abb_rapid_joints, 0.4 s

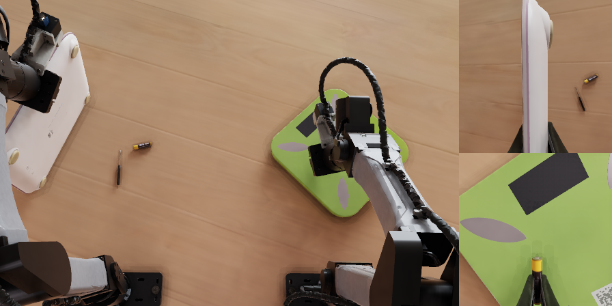R joints 0 80 44 -36 -5 -12, 280 -219 52, 29 8 -95, 22 -98 -1, 9. L joints 16 87 95 -72 1 37, 335 323 263, 43 10 -89, -30 -92 -25, 21. Camera -13 -12 849, 36 0 -93, 1 -100 0
T_ROB_R: MoveAbsJ [-0.4,80.4,43.9,-36.4,-4.7,-12.4], vmax, fine, tool0;
T_ROB_R: g_MoveTo 9.0;
T_ROB_L: MoveAbsJ [16.3,87.1,95.4,-72.0,1.4,37.0], vmax, fine, tool0;
T_ROB_L: g_MoveTo 20.6;

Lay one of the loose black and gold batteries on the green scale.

T_ROB_R: MoveAbsJ [-0.2,79.9,45.6,-33.2,-5.2,-12.0], vmax, fine, tool0;
T_ROB_R: g_MoveTo 0.0;
T_ROB_L: g_MoveTo 0.0;
